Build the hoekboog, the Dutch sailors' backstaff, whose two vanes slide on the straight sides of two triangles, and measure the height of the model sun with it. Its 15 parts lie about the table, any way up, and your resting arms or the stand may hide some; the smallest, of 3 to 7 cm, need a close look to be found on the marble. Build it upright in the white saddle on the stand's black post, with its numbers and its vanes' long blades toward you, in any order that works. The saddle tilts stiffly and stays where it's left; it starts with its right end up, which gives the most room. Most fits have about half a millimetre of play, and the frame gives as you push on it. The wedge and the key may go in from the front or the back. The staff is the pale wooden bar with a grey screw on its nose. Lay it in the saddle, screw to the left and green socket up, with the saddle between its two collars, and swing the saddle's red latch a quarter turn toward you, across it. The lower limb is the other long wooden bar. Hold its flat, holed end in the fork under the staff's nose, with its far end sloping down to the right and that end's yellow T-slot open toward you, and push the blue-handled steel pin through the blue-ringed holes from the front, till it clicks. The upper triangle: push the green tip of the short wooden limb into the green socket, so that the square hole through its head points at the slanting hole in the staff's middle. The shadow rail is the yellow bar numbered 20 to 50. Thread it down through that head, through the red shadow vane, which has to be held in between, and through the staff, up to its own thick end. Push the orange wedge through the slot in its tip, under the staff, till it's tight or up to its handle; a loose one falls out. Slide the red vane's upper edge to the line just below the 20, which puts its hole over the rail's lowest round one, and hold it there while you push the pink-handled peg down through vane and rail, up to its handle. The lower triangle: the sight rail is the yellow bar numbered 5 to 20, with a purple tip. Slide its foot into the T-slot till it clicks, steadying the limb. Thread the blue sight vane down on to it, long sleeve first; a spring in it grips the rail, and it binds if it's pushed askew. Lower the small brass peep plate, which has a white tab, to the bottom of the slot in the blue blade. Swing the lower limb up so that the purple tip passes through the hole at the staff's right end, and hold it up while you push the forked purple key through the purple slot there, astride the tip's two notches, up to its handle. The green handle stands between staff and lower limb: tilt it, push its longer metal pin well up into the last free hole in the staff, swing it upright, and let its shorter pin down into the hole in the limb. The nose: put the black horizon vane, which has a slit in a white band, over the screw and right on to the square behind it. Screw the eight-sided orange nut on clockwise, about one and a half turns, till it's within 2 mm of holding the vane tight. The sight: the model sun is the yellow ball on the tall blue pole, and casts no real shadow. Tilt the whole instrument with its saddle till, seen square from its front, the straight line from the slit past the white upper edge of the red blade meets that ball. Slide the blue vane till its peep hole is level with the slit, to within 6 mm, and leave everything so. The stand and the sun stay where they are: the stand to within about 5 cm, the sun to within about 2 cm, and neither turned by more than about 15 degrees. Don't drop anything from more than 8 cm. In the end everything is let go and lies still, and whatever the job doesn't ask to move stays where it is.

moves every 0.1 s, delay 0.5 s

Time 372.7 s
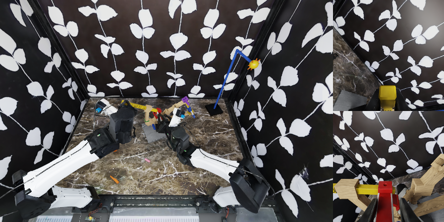C550 R496650374461500592573561531033 L454621367484515597558422522020

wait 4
L502502499501499500500
L504505498
L505507498502498500500
L507509497503498499500
L508511498503498499500
L509511500
R497499499 L510511502
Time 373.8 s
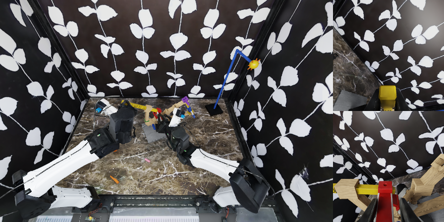C550 R496650374461500592573561531033 L454621367484515597558422522020

R497499499 L511511503
R497499499 L513513504
R497499499 L515514505
R498499499 L515515505
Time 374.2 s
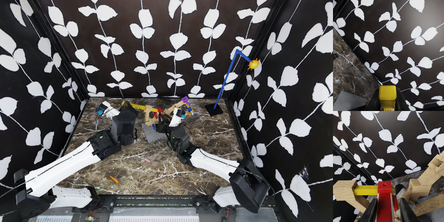C550 R497650374463500593574561529033 L455622366482513597558421521020

R498499499 L515515506
R498499499 L516516506
R498499499 L516516506
R498499499 L517517506
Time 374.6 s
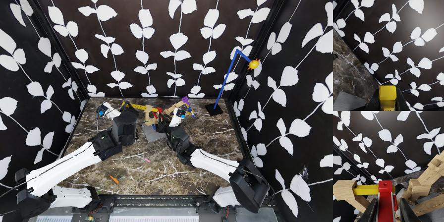C550 R497650374463500593574561529033 L456622366481512597558421521020

R498499499 L517517506
R498499499 L517517506
R497498498 L518519506
R496497498 L519520507
